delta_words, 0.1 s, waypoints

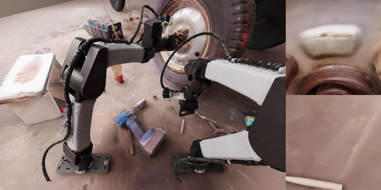R 192 448 316, -13 99 2, 19 1 98, 67. L 177 241 580, 81 8 58, 56 -40 -73, 28. Camera 551, 1 75 67, 100 -2 0

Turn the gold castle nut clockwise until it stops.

R left 1 tipaway 0 open 1 L up 5 near 1 tipaway 29 cw 2 tipleft 20 close 28
